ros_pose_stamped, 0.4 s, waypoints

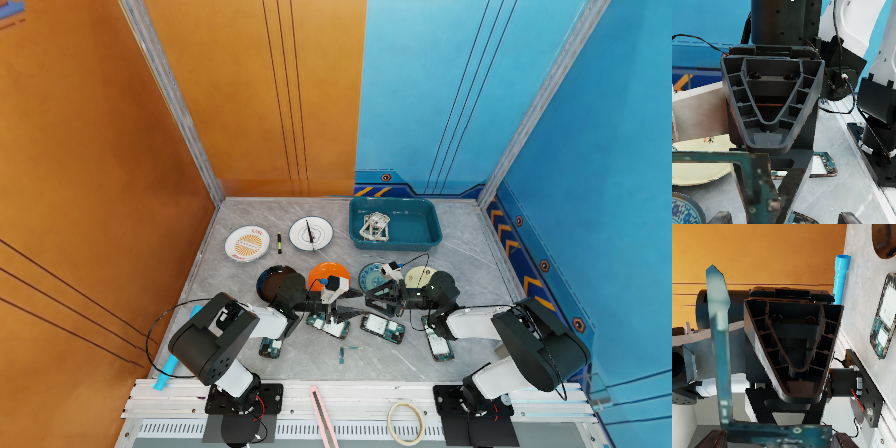R 209 -30 176, 0 100 -1, -2 -1 -100, 46. L 200 0 168, -2 -100 -2, -100 2 5, 49. Camera -125 64 874, 65 0 -76, 1 -100 0
right_pose: {position: {x: 0.2086, y: -0.0302, z: 0.1762}, orientation: {x: -0.709, y: 0.005, z: 0.006, w: 0.705}}
right_gripper: {position: 0.0464}
left_pose: {position: {x: 0.2000, y: -0.0001, z: 0.1681}, orientation: {x: 0.514, y: -0.498, z: 0.477, w: 0.510}}
left_gripper: {position: 0.0487}

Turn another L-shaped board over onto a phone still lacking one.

right_pose: {position: {x: 0.2086, y: -0.0302, z: 0.1762}, orientation: {x: -0.709, y: 0.006, z: 0.007, w: 0.705}}
right_gripper: {position: 0.0397}
left_pose: {position: {x: 0.2088, y: -0.0095, z: 0.1729}, orientation: {x: 0.520, y: -0.492, z: 0.484, w: 0.503}}
left_gripper: {position: 0.0492}
